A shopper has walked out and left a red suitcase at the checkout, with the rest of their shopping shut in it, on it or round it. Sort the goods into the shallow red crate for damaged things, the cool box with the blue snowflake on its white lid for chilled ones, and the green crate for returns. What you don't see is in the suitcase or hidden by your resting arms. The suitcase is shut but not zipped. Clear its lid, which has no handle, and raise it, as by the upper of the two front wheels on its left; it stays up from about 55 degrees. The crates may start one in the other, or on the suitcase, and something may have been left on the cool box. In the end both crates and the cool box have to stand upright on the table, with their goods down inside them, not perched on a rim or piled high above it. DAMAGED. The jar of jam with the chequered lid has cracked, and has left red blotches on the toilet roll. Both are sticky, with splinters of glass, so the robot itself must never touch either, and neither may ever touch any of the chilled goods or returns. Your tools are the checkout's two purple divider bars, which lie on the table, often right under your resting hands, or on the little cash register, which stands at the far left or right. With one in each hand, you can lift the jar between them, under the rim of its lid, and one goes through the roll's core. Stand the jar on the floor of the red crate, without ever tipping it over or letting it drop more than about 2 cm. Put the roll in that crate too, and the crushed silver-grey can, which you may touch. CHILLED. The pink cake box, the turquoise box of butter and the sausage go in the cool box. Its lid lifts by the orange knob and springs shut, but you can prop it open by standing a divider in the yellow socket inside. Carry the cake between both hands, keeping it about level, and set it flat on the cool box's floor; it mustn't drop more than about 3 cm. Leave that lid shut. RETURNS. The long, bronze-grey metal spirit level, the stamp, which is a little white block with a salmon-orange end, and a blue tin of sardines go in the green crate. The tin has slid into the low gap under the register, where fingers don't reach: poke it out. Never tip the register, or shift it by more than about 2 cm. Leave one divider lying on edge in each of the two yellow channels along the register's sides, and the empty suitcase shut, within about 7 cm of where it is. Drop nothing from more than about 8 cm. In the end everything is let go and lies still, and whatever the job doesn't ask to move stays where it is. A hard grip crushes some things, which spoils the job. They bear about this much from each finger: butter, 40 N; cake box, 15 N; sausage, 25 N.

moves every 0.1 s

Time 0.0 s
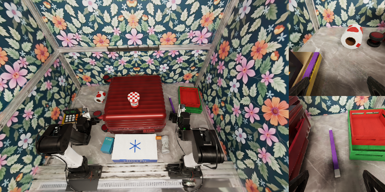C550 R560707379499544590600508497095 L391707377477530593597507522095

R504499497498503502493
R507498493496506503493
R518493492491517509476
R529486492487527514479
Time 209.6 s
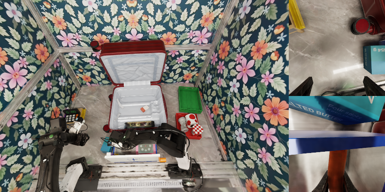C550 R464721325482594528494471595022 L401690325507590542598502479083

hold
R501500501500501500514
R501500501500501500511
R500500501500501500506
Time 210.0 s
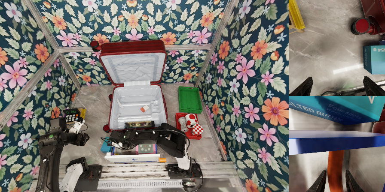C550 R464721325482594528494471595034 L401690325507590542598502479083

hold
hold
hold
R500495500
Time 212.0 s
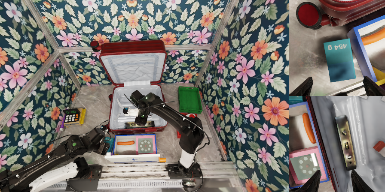C550 R490684350475597504518500598055 L432704317513592536595500468083

R496528541489487516505 L501499510507484498500
R484541533495480512509 L497498509505489500500
R478551525498475508506 L496499507504493501500
R479542515501476505505 L496500505503495502500
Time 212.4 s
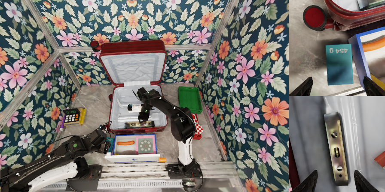C550 R489701362470595491507512599064 L432703318511591541597498477083

R484531511502480505500 L496500504502496502500
R487510506504486505500 L497501503502498502500
R489497503504490506500 L498501502
R491493500502493505500
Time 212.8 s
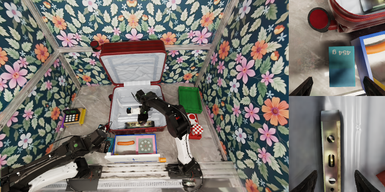C550 R487707364470595489495510599065 L432703319509590543598500480083

R493493499501495504500
R494493497500496503500
R494494497500496503500
R495495497500497503500
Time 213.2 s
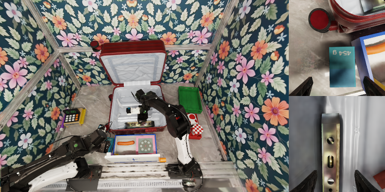C550 R486706365468594489493509599065 L432703320509590543598500480083

R498497497
R499498497
R500498498
R501499499
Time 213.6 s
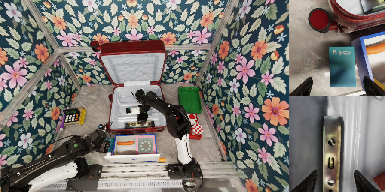C550 R486706364467594489491509599065 L431703320508590543598500480083

hold
hold
hold
hold
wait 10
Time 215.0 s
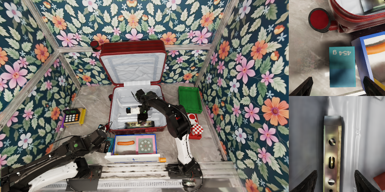C550 R486706364467594489491509599065 L431703320508590543598500480083

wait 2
R500504497 L501504500
R500509496 L502507500499499500500
R500519492500501500500 L504518501500498500500
R498527491501502500500 L507525503500496500500
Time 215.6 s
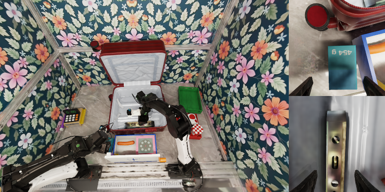C550 R488710361468594487492511599065 L432708319507591542598502479083

R496526494 L506528503501496499500
R493521500503501502500 L505525506502495498500
R491513506504501502500 L505515508504496496500
R492511508504501502500 L505508508504496496500
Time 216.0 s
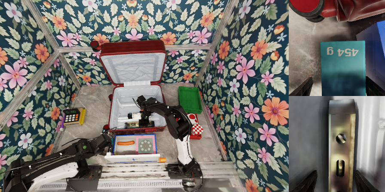C550 R488716359468594486492512599065 L432716318506592539598503480083

R493509506503501501500 L504502508504497497500
R494509504 L502501507504497498500
R495508503 L500500505503497499500
R496507502 L499499505503497499500
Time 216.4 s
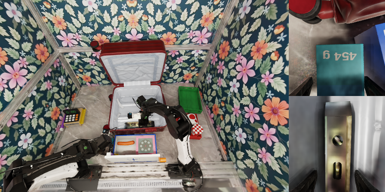C550 R487717360466594489493509599065 L434718319508591541598501480083

R496507501 L499498505502497499500
R497507500 L498498504502497500500
R497507501 L498498504502497500500
R499507501 L498498503502497500500
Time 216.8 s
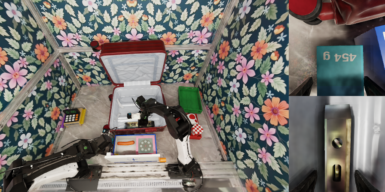C550 R486717360466593490493508599065 L434718319508590542598501481083

R500507501 L498498503
R501506500 L499499502
R501504500
hold
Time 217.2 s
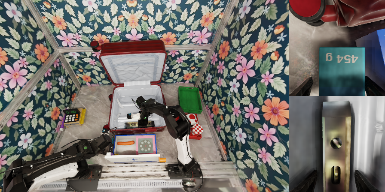C550 R486718360467594489493509599065 L433717320507590543599501483083

hold
hold
R500500500500500500495 L500499500500500500495
R500500500500500500495 L500499500500500500495
R500500500500500500490 L500499500500500500490
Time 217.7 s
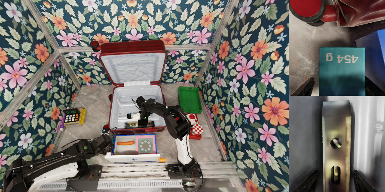C550 R486718360467594489493509599059 L433717320507590543599501483077

R500500500500500500490 L500500500500500500490
R500500500500500500490 L500500500500500500492
R500500500500500500490
R500500500500500500490
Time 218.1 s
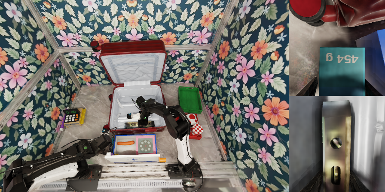C550 R486718360467594489493509599045 L433717320507590543599501483067

R500500500500500500490
R500500499500500500490
R500500499500500500495
R500500499500500500495
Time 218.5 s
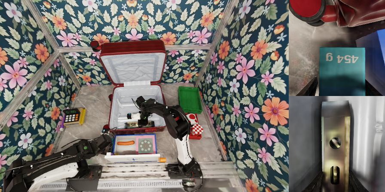C550 R486718360467594490493509599043 L433717320507590543599501483067

R500500499500500500495 L500500500500500500495
R500500499499500500505 L500500500500500500495
L500499500500500500490
L499500499500500500490
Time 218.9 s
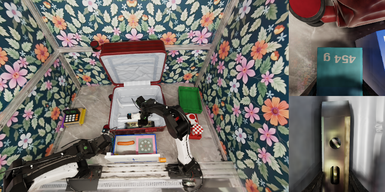C550 R486718360467594489493509599043 L433717320507590544599500483059

L499500499499500500490
L499500499499500500490
L499500499500501500495
L500500499500501500495
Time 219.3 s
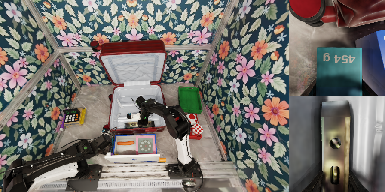C550 R486718360467594489493509599043 L433717320507590544599500483058

R500497499 L500500499499501500495
R500493499 L499501499499501501505
R500484499 L499496499
R500475500 L500491499
R500467503 L499479499
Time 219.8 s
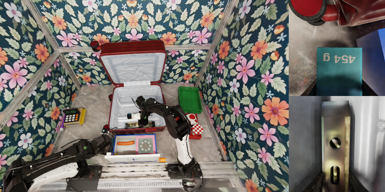C550 R487717359469594487494511599043 L432717319506590542599502483058

R499461506502501502500 L501467500
R509449518503505501500 L503457501
R519436529503510500500 L504452502502500496500
R531426537504515498500 L495444493499500492500
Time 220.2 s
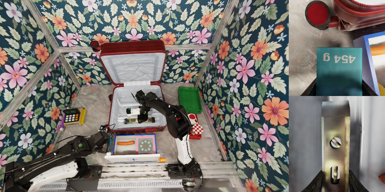C550 R487707363468594488495511599043 L432707319505591542599502483058

R544427538503518496500 L487437484496499489500
R555441529500521494500 L500439483494511491500
R559453522497523493500 L518447485493523494500
R561470524495529494500 L544462492493539499500
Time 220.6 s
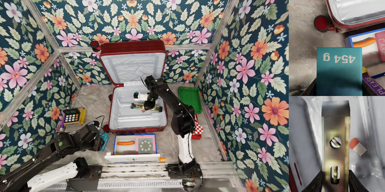C550 R502684378469595501520506598043 L432686316517591537597492476058

R561479531496534496500 L561469499495548501500
R564491538497540498500 L572477502499555498500
R566498543499544499500 L577481503502559494500
R568501545501546500500 L572495500503562491500
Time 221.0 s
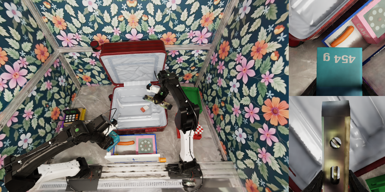C550 R522684389474596506557511582043 L449684316523596518575494434058

R568500547503547501500 L568503499504563489500
R570498548506547502500 L558515495505563487500
R572496547508547502500 L550524492505562485500
R575496543509546502500 L539521491505551484500
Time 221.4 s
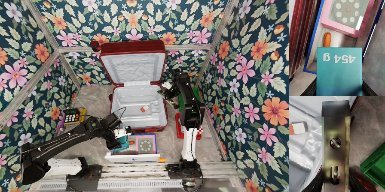C550 R544688400479597515588512546043 L461693315530595500528491404058

R576496541510545502500 L531516491503541485500
R574500541511540501500 L526503495503527486500
R572505543511535500500 L523495498502517487500
R568513547511527498500 L519492499501510489500
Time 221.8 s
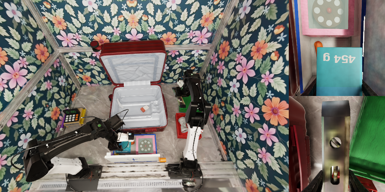C550 R567693408485596523599513508043 L464697314534594494503492400058

R565519550510521497500 L516493498500506490500
R560524546510516495500 L515493498499504491500
R556525540509513495500 L515494498499504491500
R539514527509508495500 L513494498499503493500
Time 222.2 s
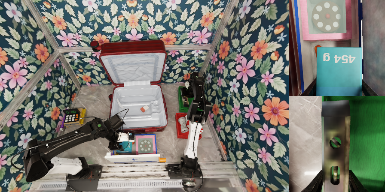C550 R582708418491596525599512492043 L467696314538592493499493400058

R526501522510505495500 L509496498499502495500
R515488517510502495500 L505497498499501497500
R512483515510502496500 L502499499
R511482513509502496500
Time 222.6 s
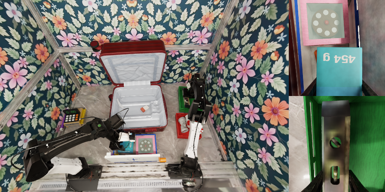C550 R586711420492596527599511489043 L469695313541591492497492400058

R510482511508501496500
R509481511508501496500
R510481511508501496500
R508481510507501497500
